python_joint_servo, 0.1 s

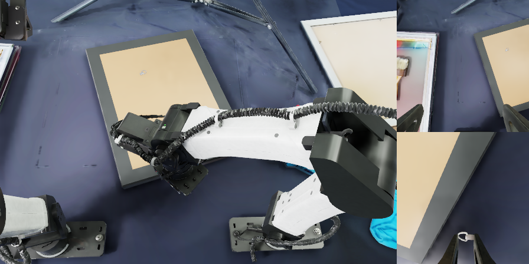R joints 65 87 51 -54 7 108, 119 -23 53, 10 -6 -99, -68 -73 -3, 19. L joints 13 77 98 -83 6 11, 277 276 319, 49 0 -87, 1 -100 0, 94. Camera -122 1 721, 46 -9 -88, -4 -100 8
right.servo_j([1.132, 1.526, 0.888, -0.946, 0.118, 1.887])
right.gripper.move(0.019)
left.servo_j([0.230, 1.340, 1.718, -1.449, 0.109, 0.195])
left.gripper.move(0.094)

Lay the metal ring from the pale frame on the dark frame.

right.servo_j([0.987, 1.550, 0.929, -0.953, 0.129, 1.556])
right.gripper.move(0.014)
